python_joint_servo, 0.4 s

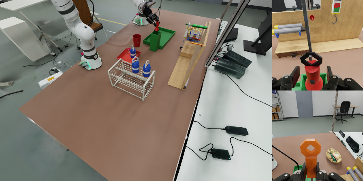R joints 76 -13 -29 -113 53 150 -70, 423 2 579, 17 89 -42, 98 -18 1, 22. L joints -43 8 -23 -123 84 132 -118, 414 5 270, 84 -10 -54, -12 -99 0, 59. Camera 814 -1087 757, -30 51 -80, 87 50 -1
right.servo_j([1.323, -0.233, -0.500, -1.978, 0.927, 2.610, -1.218])
right.gripper.move(0.022)
left.servo_j([-0.743, 0.141, -0.404, -2.141, 1.462, 2.312, -2.058])
left.gripper.move(0.059)

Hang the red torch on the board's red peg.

right.gripper.move(0.000)
left.servo_j([-0.740, 0.127, -0.399, -2.149, 1.457, 2.335, -2.052])
left.gripper.move(0.006)
